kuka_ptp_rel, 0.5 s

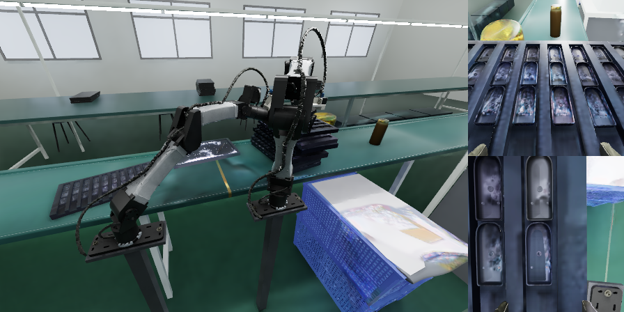R joints -36 68 77 -83 17 46, 148 -418 236, 4 -38 -92, -99 -10 0, 51. L joints -60 146 143 -15 23 9, 300 -391 235, 10 -95 -30, -99 -10 -2, 78. Camera -446 49 509, 83 -25 -50, -28 -96 0

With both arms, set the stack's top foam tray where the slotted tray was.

R: PTP_REL {A1 0.05, A2 -0.13, A3 -0.20, A4 0.10, A5 -0.02, A6 0.01}
R: GRIP(46.3)
L: PTP_REL {A1 0.03, A2 0.23, A3 0.41, A4 -0.23, A5 0.00, A6 -0.04}
L: GRIP(73.1)
